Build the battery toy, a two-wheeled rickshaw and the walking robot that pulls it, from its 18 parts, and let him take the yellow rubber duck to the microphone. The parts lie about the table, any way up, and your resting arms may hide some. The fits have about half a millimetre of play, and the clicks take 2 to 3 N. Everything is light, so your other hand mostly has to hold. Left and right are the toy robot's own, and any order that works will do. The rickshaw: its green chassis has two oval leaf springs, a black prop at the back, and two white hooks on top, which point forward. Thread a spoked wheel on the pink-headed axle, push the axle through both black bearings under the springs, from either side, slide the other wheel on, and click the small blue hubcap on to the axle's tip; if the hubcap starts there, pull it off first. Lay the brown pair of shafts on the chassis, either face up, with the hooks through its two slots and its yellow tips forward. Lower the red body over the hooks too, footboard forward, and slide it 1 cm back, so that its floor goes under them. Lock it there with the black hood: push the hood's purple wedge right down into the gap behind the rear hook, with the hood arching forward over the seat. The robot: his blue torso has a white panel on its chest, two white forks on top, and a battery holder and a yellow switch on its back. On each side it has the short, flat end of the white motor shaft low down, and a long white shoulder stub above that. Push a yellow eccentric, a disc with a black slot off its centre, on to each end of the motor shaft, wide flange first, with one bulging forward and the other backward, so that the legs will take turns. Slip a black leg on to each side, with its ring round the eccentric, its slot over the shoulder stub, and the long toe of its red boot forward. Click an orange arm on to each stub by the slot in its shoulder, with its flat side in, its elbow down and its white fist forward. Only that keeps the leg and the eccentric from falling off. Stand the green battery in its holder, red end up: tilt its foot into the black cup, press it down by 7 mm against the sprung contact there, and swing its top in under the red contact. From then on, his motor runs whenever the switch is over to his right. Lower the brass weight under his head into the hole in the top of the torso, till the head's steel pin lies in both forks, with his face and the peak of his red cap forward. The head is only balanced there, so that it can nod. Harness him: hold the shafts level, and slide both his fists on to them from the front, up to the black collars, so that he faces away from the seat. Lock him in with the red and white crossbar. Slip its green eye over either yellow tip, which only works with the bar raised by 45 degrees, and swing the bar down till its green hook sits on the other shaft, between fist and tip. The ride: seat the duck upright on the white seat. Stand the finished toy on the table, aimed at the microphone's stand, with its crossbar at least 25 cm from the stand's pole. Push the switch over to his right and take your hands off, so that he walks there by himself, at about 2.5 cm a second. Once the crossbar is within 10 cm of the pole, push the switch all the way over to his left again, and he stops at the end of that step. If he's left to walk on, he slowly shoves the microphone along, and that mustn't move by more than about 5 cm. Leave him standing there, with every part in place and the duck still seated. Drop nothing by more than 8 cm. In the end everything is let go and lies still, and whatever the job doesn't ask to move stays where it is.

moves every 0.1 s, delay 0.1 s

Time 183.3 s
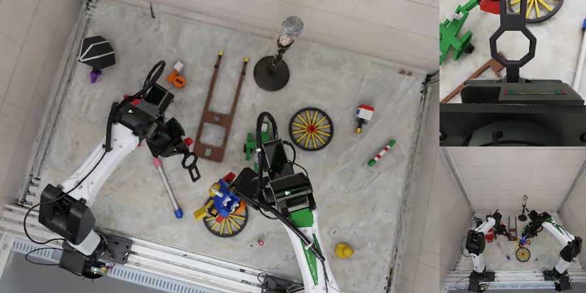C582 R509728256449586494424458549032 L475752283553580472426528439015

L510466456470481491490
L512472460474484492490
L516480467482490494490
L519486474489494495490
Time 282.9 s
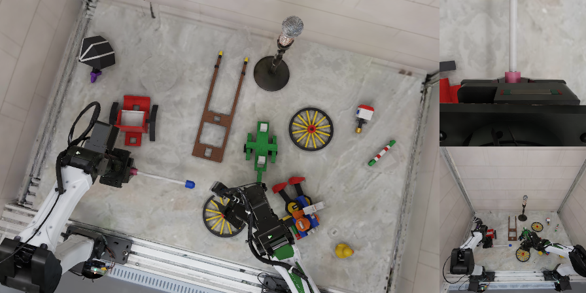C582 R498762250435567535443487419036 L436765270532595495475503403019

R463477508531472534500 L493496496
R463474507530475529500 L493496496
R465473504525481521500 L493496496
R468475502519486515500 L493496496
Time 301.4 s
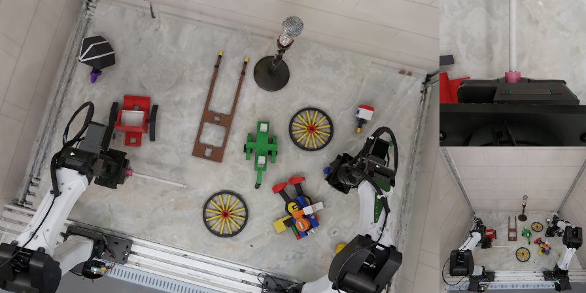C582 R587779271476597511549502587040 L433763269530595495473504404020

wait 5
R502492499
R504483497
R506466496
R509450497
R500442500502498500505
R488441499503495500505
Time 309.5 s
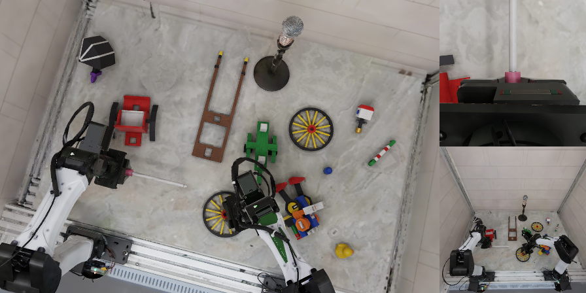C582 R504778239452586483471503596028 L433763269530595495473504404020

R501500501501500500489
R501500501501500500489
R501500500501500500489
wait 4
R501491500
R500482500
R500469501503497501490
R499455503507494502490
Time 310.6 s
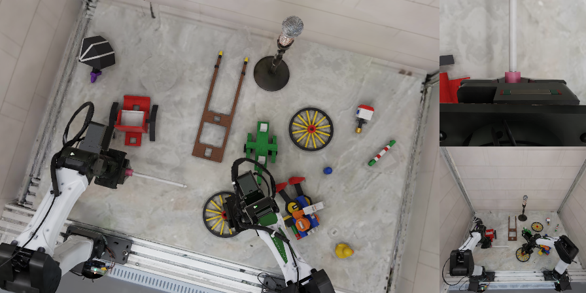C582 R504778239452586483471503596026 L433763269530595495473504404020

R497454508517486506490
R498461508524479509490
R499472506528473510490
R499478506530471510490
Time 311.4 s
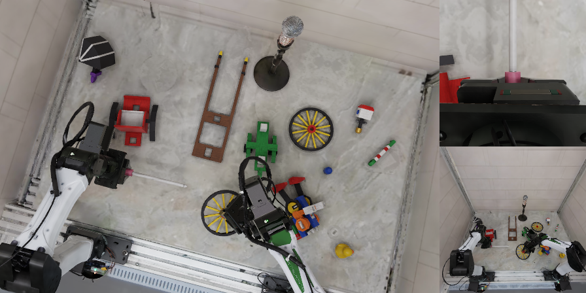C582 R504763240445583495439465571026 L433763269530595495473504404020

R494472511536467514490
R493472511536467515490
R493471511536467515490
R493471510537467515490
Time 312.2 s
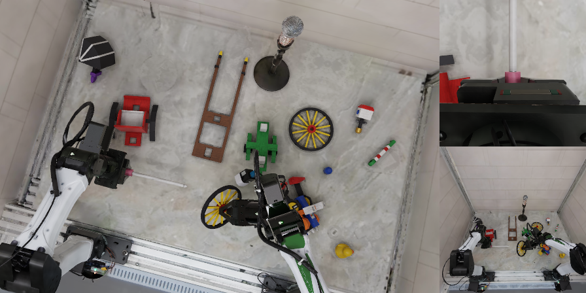C582 R503754242428570501430428499026 L433763269530595495473504404020

R491473512539467516490
R490477515539467516490
R486492519539469516490
R483503523540471516490
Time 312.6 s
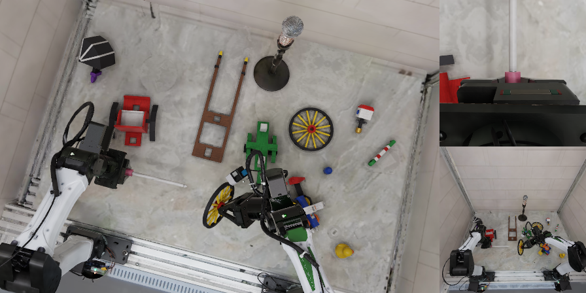C582 R501751244421561498445428458026 L433763269530595495473504404020

R480515529541474516490
R477522533541477516490
R472517530534483514490
R469509525525489512490
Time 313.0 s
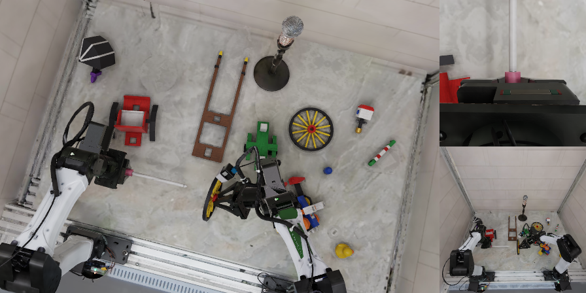C582 R497761250416554496464439429026 L433763269530595495473504404020

R468495518518492510490
R470488515513495509490
R480488512508498506490
R488488512506499505490
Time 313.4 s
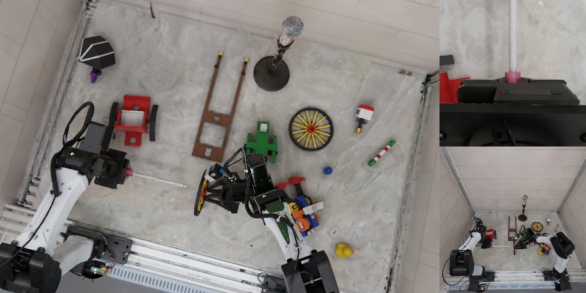C582 R489765252413550497473448419026 L433763269530595495473504404020

R494489511505500504490
R496490510504500504490
R496490509504499504490
R496491509504499503490
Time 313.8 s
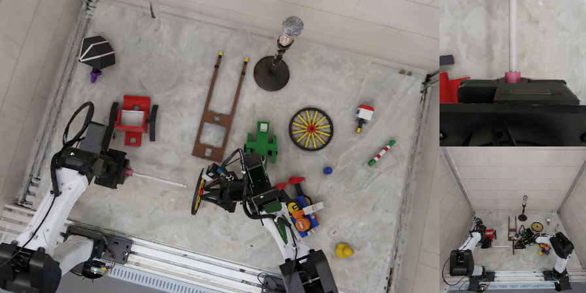C582 R488764253413549498474449418026 L433763269530595495473504404020

R496491508504499503490
R496490508504499503490
R496490508504499503490
R496490508504499503490
R496490508504499503490
R496490508504499503490
R497491508504499503490
R497493506503499503490
R498496502
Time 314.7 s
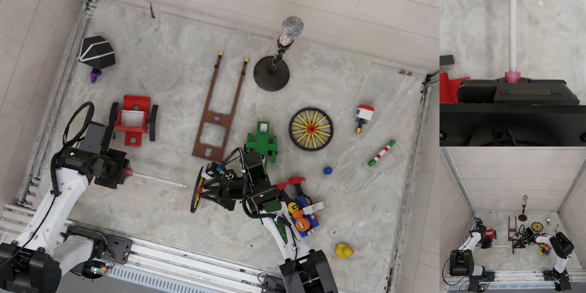C582 R487763255412548499474451417026 L433763269530595495473504404020

R499498500
R499498500
R499498500
R499498500
R500498500
R500497500
R500497500
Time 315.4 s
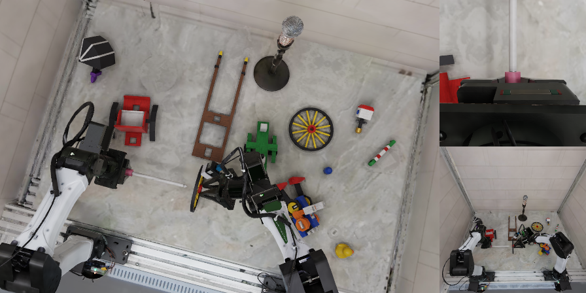C582 R487763255412547499475451416026 L433763269530595495473504404020

R499497500
R499497500
R500497500
R496497501
R493497502
R493497502
R491498501
R491498502
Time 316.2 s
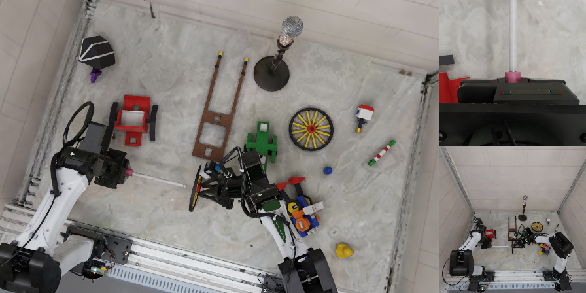C582 R486763255412547499476452416026 L433763269530595495473504404020

R492498502
R491498503501500502490
R491498503
R491499503
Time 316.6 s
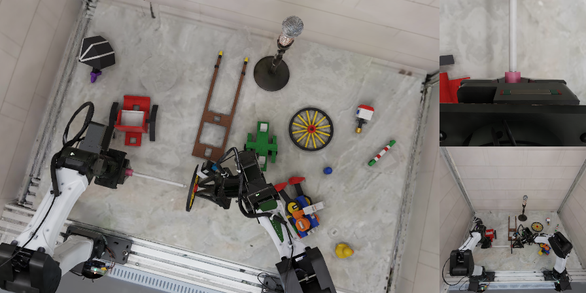C582 R484763256411546498476451416026 L433763269530595495473504404020

R494499502
R497499502
R498498503
R498499503
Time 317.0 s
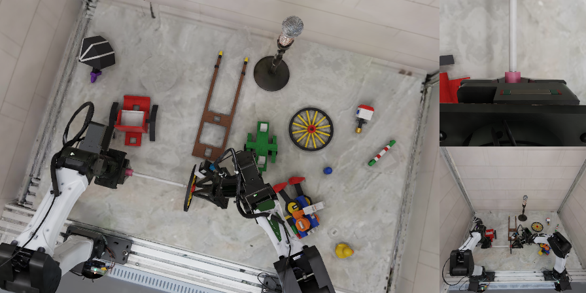C582 R482763256411545498477451416026 L433763269530595495473504404020

R499499502
R499499502
R499499502
R499499502
R499499502
R499499502
R499499502
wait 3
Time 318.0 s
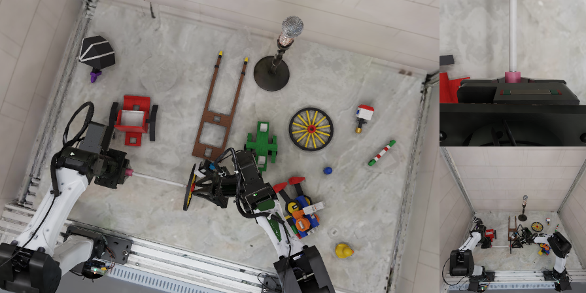C582 R482762256411545498477451416026 L433763269530595495473504404020

hold
R498501500
R496501501
R492501502
R490500503
R487500504
R485500505
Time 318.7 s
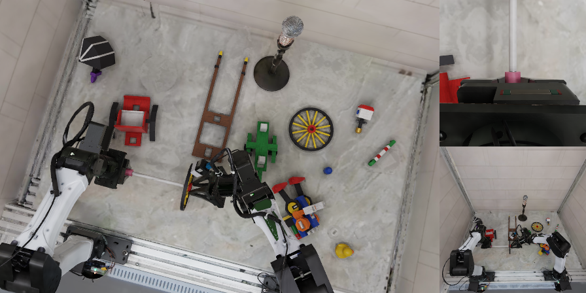C582 R480762257411545498477451416026 L433763269530595495473504404020

R482499506
R482499506
R488499505
R490499505
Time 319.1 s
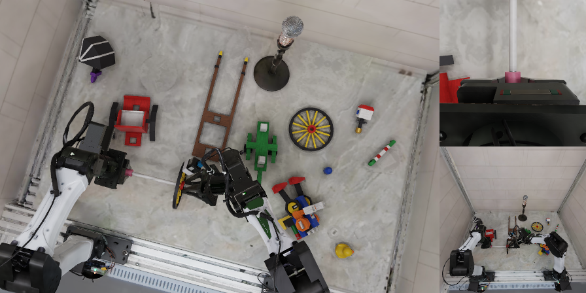C582 R474762258411545498478451415026 L433763269530595495473504404020

R491500504
R490499505
R492500504
R493499504
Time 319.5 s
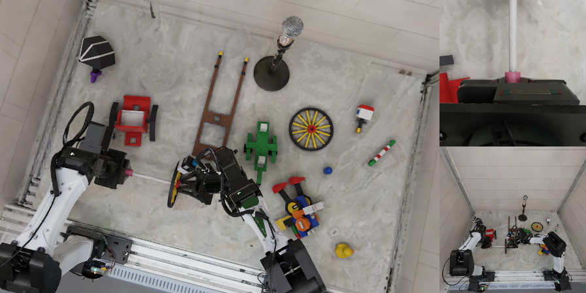C582 R471762258411545498477451416026 L433763269530595495473504404020

R493500504
R492500504
R492500504
R495500503
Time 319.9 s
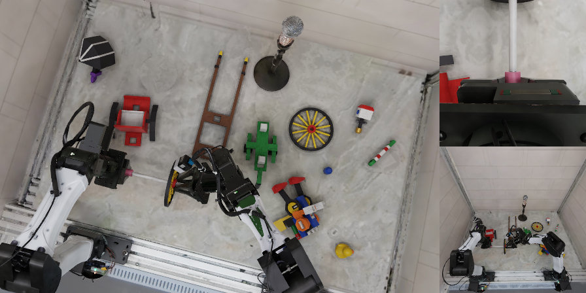C582 R469762259411545498477451416026 L433763269530595495473504404020

R498499503
R500500502
R500500502
R500500502
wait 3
R500500501500500500514
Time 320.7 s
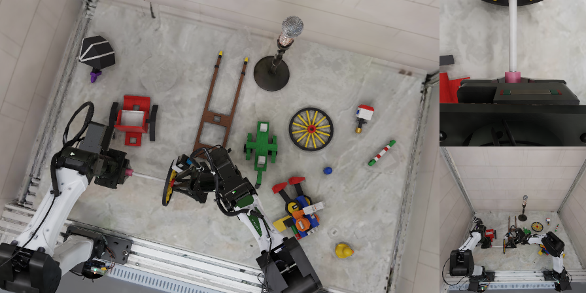C582 R467762260411545498477451416026 L433763269530595495473504404020

R501500500500500500506
R503500499500500500517
R506501498499500500510
R514502495499500500510
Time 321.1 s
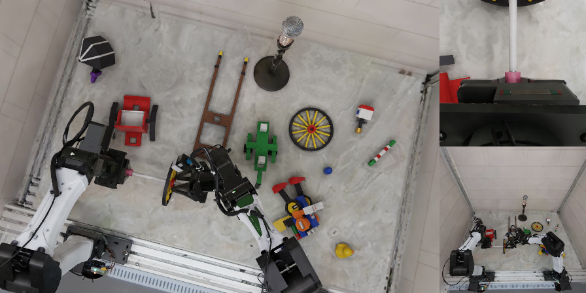C582 R467762260411545499477452416041 L433763269530595495473504404020

R522502493
R536501495498504496500
R549496500498508493500
R555489512497517487500
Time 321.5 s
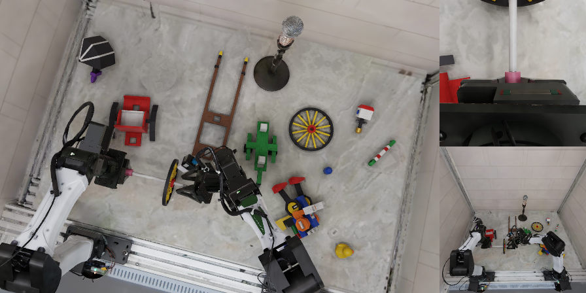C582 R473765260412547500473450418047 L433763269530595495473504404020

R557488521497524481500
R558494525494529477500
R559500527492533475500
R561500531491536475496
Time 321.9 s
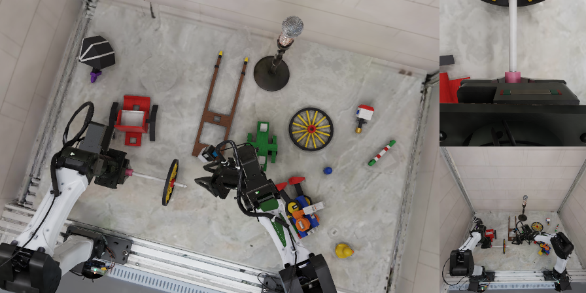C582 R488760268422560518449456426047 L433763269530595495473504404020

R563498533492537475500
R565495533494538476500
R567493532495539476500
R568493530496540477500
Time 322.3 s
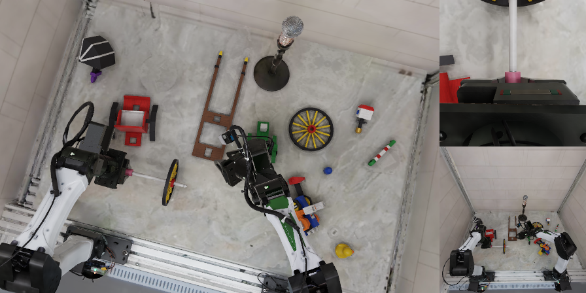C582 R502761280448577537418468452044 L433763269530595495473504404020

R568491531498541477500
R566493529499539478495
R565498526498538479495
R557510521497532482500
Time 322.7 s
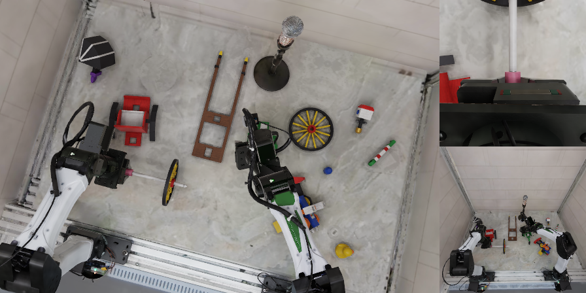C582 R517755292479583552402486484040 L433763269530595495473504404020

R550517517497527484500
R536520511497518489500
R525519509498512493500
R518512504499507495500
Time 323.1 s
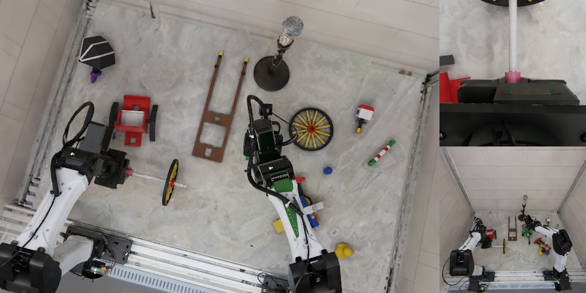C582 R527760299502585553400498507039 L433763269530595495473504404020

R513504503500505497500
R511499502501504498500
R510498502501503498500
R510498501500503498500
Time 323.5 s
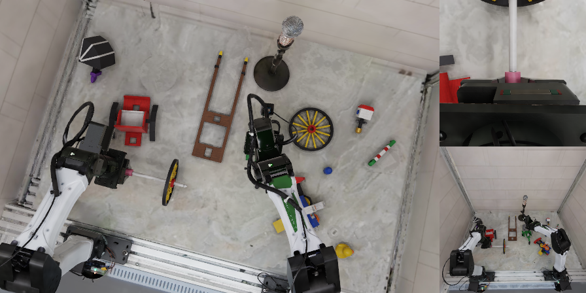C582 R529763299505585552400500509039 L433763269530595495473504404020

R510499501500503498500
R510499501500503498500
R510500500500503498500
R510500500500503498500
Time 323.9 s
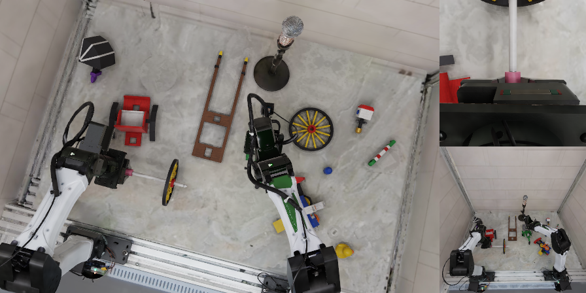C582 R529762300504585552400500509039 L433763269530595495473504404020

R510500500500503498500
R510500500500503498500
R510500500500503498500
R509500500500502498500
R506500499
R502501498
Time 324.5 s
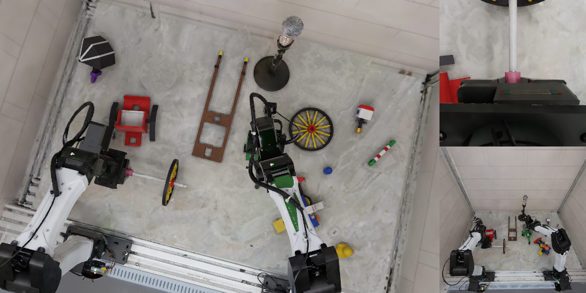C582 R531762300507585553401501511039 L433763269530595495473504404020

R501500498
R500501498
R500501498
R500501498
R500501498
R500501498
R500501498
hold
R500501498
R500501498
R501506502
R502511505
R502515507
R502515506
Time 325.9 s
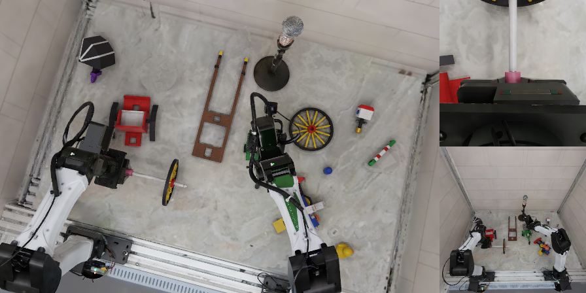C582 R531763301507584553401501512039 L433763269530595495473504404020

R502514506
R501511506
R501509507
R501510508
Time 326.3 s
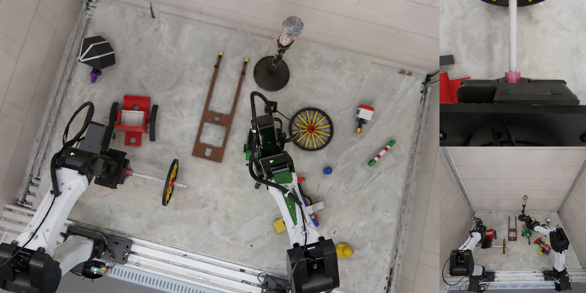C582 R532766302508585552401501512039 L433763269530595495473504404020

R501510508
R500509508
R500505508
R499501507
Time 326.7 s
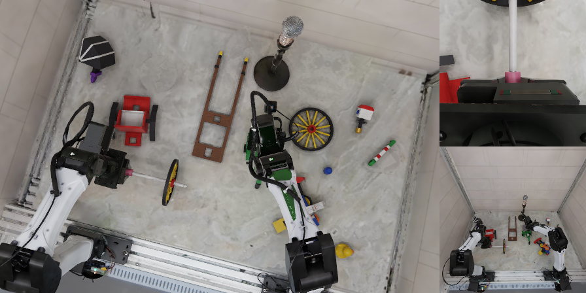C582 R532770303508585551401502513039 L433763269530595495473504404020

R499499506
R499499506
R499499506
R499499506
R499499505
R499499506
R499499506
R499499505
R499499506
R499499506
R499499505
R499499505
R499499505
R499499505
R499499505
R499499505
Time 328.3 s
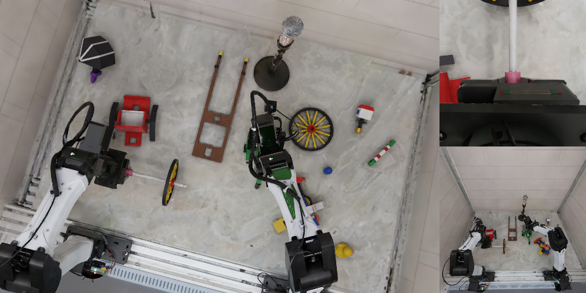C582 R532770303508585552401502512039 L433763269530595495473504404020

R499500504
R499500502
hold
hold
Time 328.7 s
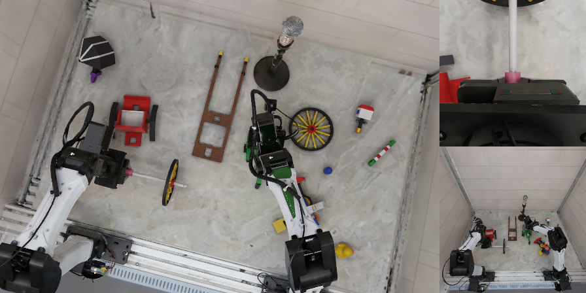C582 R532770304508585552401502512039 L433763269530595495473504404020

hold
R499500501499500500470
R499500500499500500470
R500501499499500500485
R500502497499500500490
